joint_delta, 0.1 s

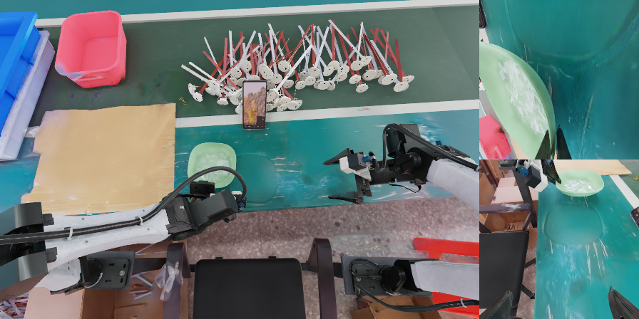R joints 4 89 47 -43 -59 -82, 244 -240 116, 0 86 -51, 100 -1 -1, 89. L joints -67 104 57 -22 -35 32, 236 98 47, 65 -4 -76, -76 3 -65, 4. Camera 48 0 730, 37 1 -93, 2 -100 0

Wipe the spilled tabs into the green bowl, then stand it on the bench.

R500500500500500500501 L501534495508510503496
